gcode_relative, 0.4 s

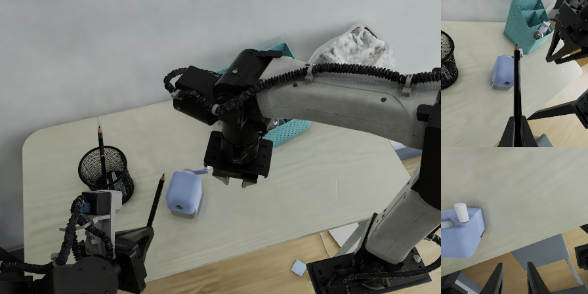R 183 -103 127, -5 3 -100, -41 -91 -1, 25. L 113 63 147, 63 -61 -49, -46 -79 39, 7. Camera -119 1 739, 52 -13 -85, -23 -97 1

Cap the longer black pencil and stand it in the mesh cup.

T1 G91 G1 X-8.4 Y-46.2 Z3.9 A0.4 B1.2 C1.0 S24.0
T2 G91 G1 X22.1 Y-2.4 Z37.4 A0.2 B3.6 C-5.9 S0.0
